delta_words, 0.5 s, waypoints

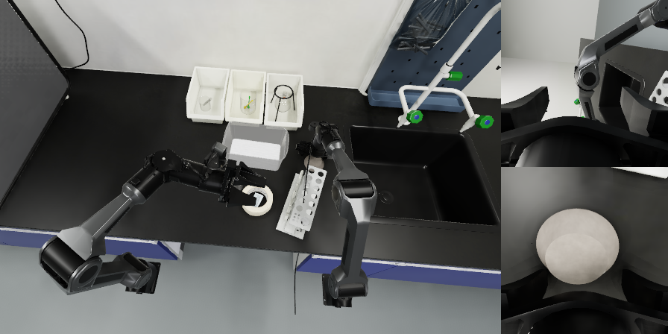R 276 908 580, 6 97 23, -98 1 20, 84. L 24 572 259, 98 18 -13, -19 98 -9, 85. Camera 922, 2 87 50, 100 -2 0

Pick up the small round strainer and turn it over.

R right 1 down 3 near 27 tipaway 0 open 1 L open 1
